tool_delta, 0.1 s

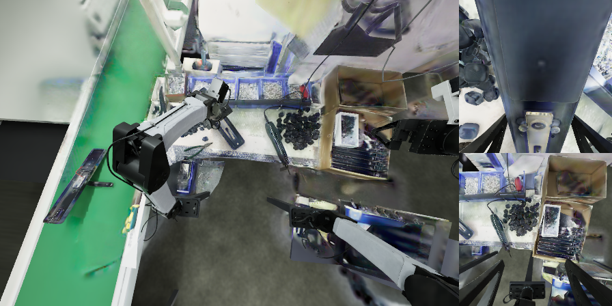R 418 321 126, 3 87 48, 100 0 -7, 95. L -74 584 323, 5 94 33, 81 -23 54, 94. Camera 642, -3 97 23, 100 3 0

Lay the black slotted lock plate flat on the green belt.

R500500500 L500500500500500500497
